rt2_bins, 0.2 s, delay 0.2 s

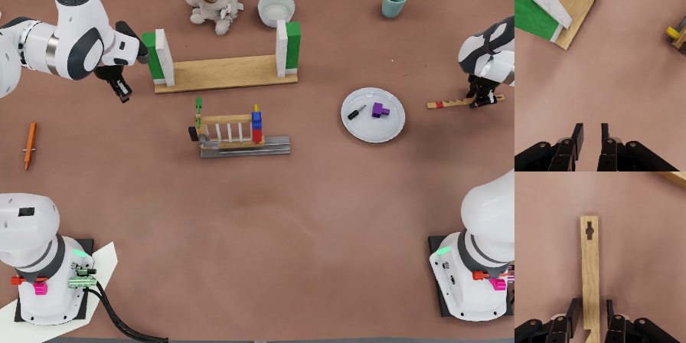R 481 -639 14, 0 -1 -100, -99 -13 0, 34. L 405 358 179, 1 0 -100, -79 -61 0, 23. Camera -298 -1 1232, 41 1 -91, -1 -100 -1

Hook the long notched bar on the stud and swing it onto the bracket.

0 128 128 128 129 128 128 254 128 128 128 128 128 128 186
